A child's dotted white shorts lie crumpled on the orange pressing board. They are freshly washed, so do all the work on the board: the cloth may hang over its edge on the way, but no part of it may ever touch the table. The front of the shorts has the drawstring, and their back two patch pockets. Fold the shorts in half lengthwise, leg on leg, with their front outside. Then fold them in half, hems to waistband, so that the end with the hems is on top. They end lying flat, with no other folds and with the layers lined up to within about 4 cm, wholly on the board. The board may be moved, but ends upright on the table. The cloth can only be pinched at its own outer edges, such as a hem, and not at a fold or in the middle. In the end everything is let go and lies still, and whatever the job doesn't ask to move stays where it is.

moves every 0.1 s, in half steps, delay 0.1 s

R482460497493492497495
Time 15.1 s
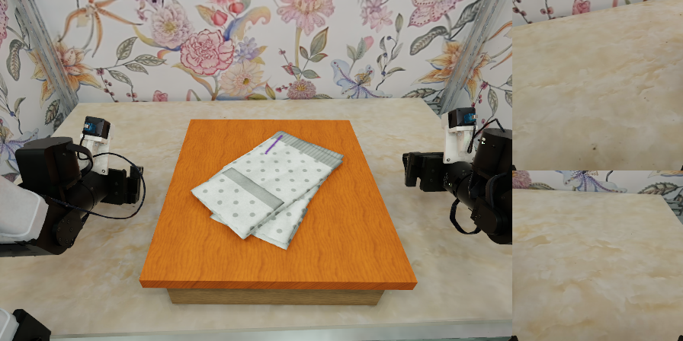C541 R586594373502532595600495499091 L427597370499536593598516494091

R464422494483486493495
R444400494478478491494
R435412491470474488494
R429484478450470486494
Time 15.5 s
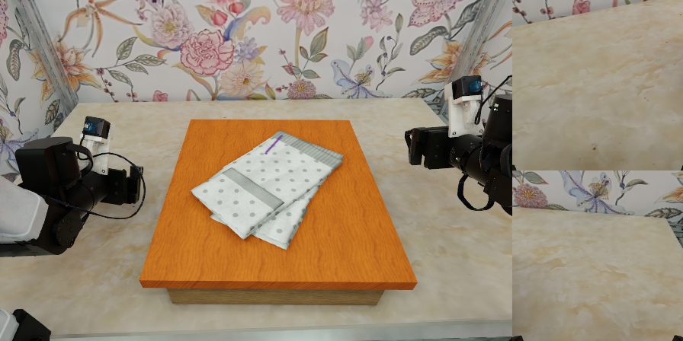C541 R581577374497530595600493506084 L427597370499536593598516494091

R427532468438468483494
R422542464438466481494
R421532466445464482494
R420528468448464483494
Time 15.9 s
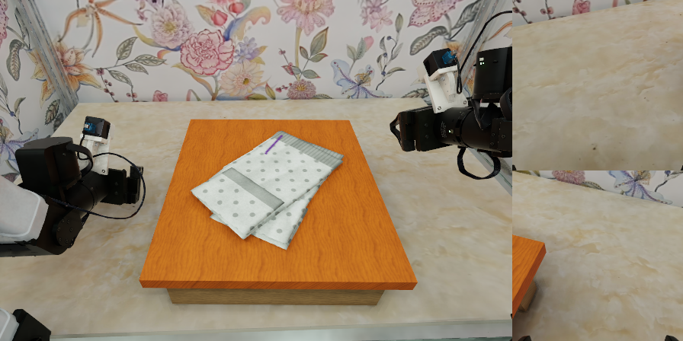C541 R569574372486551585597488523075 L427597370499536593598516494091

R422526468450464484494
R420522468453464483494
R422518468455464484494
R423514466455464484494
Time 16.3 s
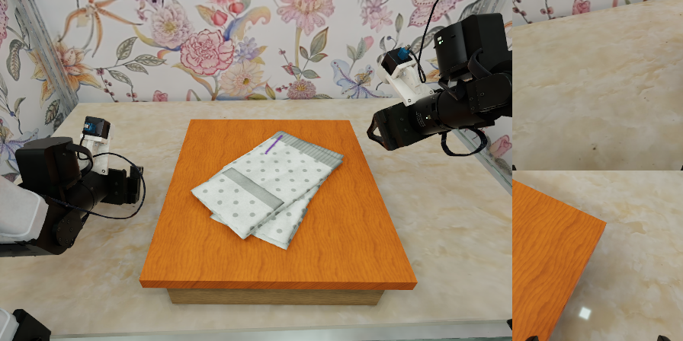C541 R557576370478570568590488542067 L427597370499536593598516494091

R426512465454464486494
R430512465456466486494
R439514464460470488494
R450514464464474487494
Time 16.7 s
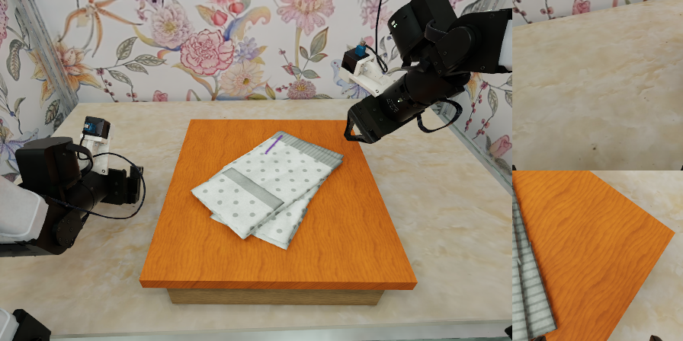C541 R545576369473583549581491559058 L427597370499536593598516494091

R468512467473482491494
R475508472479484494494
R478506476480486496495
R473502482482486497500
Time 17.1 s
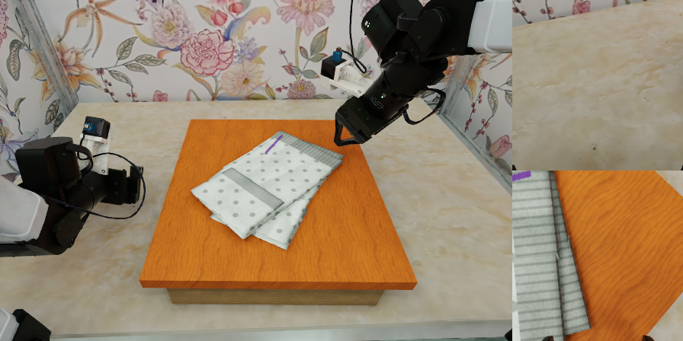C541 R540577367474589537575495566049 L427597370499536593598516494091

R472502484484486498500
R474502483484486498500
R477502482484486498500
R476502484486488498500
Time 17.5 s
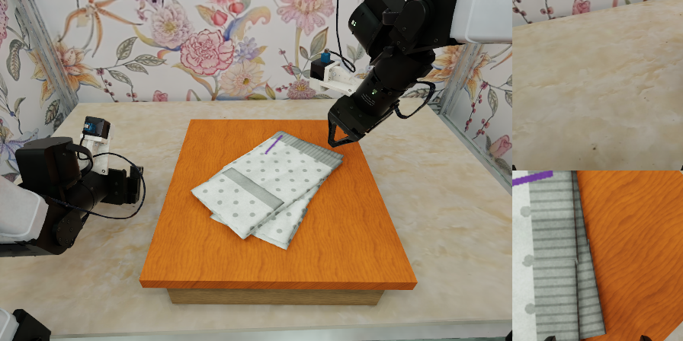C541 R536578366474592530571497570048 L427597370499536593598516494091

R481502484487490499500
R485502485489492500500
R490500487491494501500
R491498490493494501500
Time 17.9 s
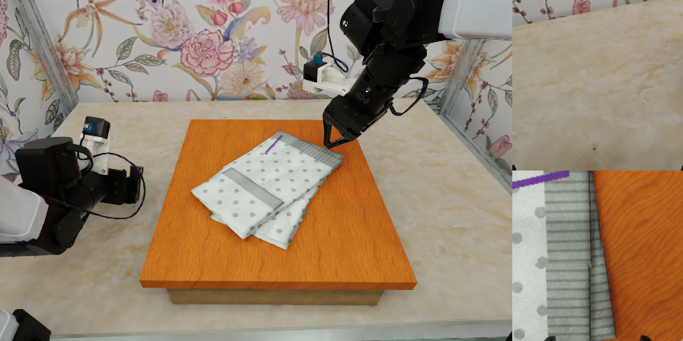C541 R535578365475593526569499572048 L427597370499536593598516494091

R491498490495494502500
R490500492495496502500
R492500493
R495500496
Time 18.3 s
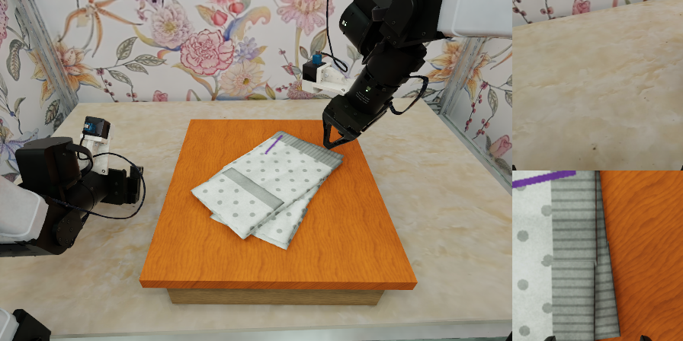C541 R534578365474594524568500573048 L427597370499536593598516494091

hold
hold
hold
hold
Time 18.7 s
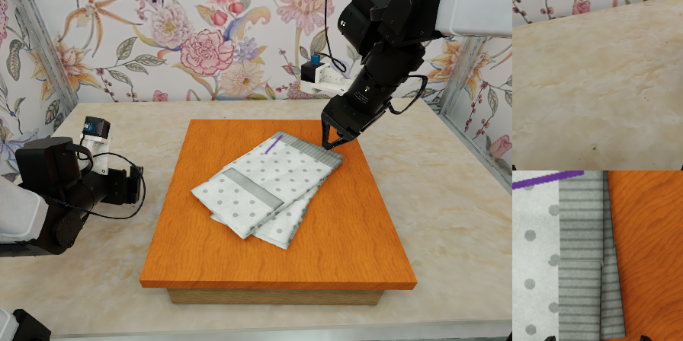C541 R533578364473594522568502573048 L427597370499536593598516494091

hold
R501514503
R501526503
R501534503
R502534501
R502530501
R500526504
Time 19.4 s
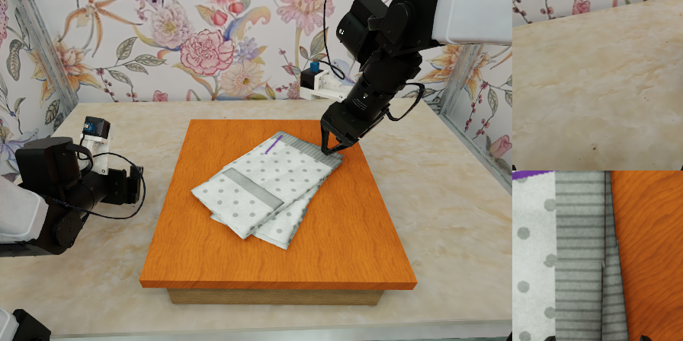C541 R534581364473594522568502573048 L427597370499536593598516494091

R501528503
R503528503
R503530503
R504530502
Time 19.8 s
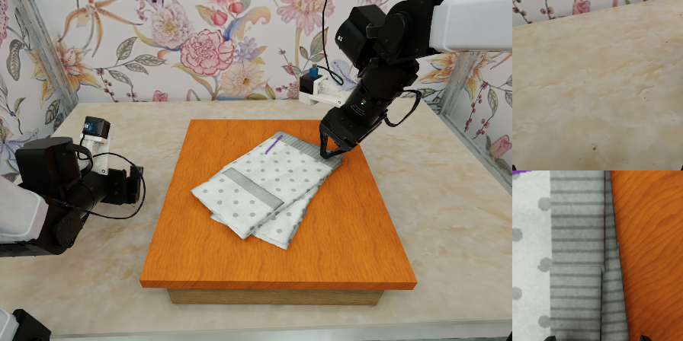C541 R533583364473594522568502574048 L427597370499536593598516494091

R502524501
R502518501
R502514501
R502514501
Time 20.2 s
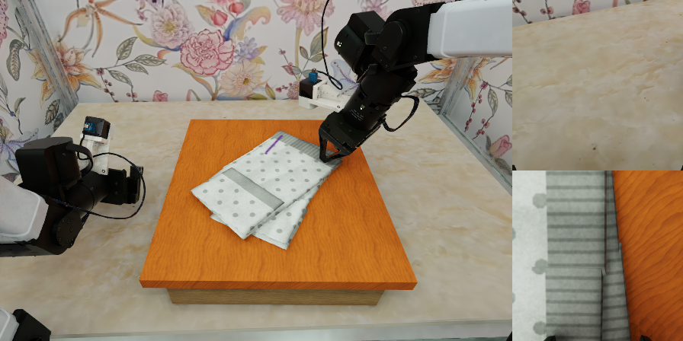C541 R533585364473594523568502574048 L427597370499536593598516494091

R503512499
R503512499
R503510499
R503510499
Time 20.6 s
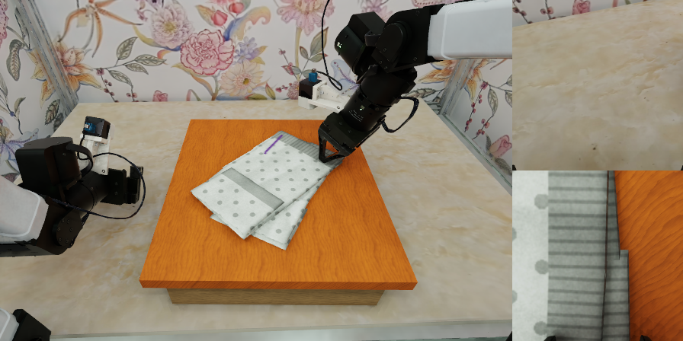C541 R533585364472593523567502574048 L427597370499536593598516494091

R504512500
R504510500
R505510498
R503510497
R505510498
R505496498
R505482498
R505482498
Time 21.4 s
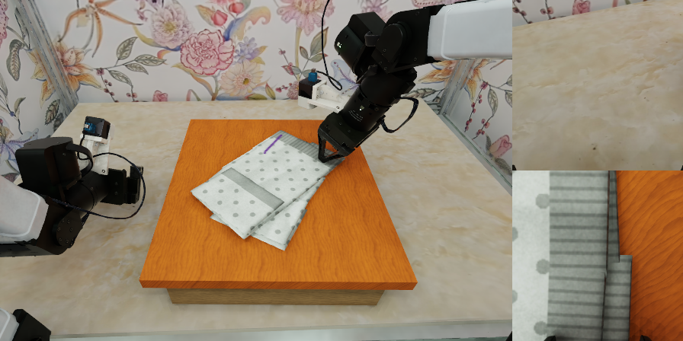C541 R533585364472593523567502574048 L427597370499536593598516494091

R505484498
R504484500
R503484499
R502484501501500498495
